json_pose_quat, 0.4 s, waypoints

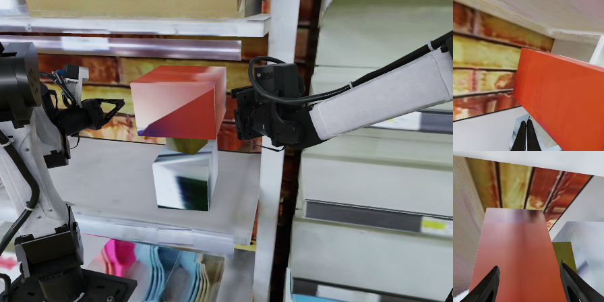R 361 76 200, 83 54 -16, -8 -18 -98, 63. L 337 371 196, 85 -52 12, -53 -82 23, 0. Camera -269 -45 413, 87 21 -45, 23 -97 0
{"right": {"position": [0.361, 0.076, 0.200], "rotation": [0.551, -0.689, 0.326, -0.338], "gripper": 0.063}, "left": {"position": [0.337, 0.371, 0.196], "rotation": [0.284, 0.654, -0.104, 0.694], "gripper": 0.000}}

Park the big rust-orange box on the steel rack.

{"right": {"position": [0.380, 0.069, 0.180], "rotation": [0.601, -0.670, 0.325, -0.291], "gripper": 0.062}, "left": {"position": [0.348, 0.374, 0.205], "rotation": [0.287, 0.644, -0.103, 0.701]}}
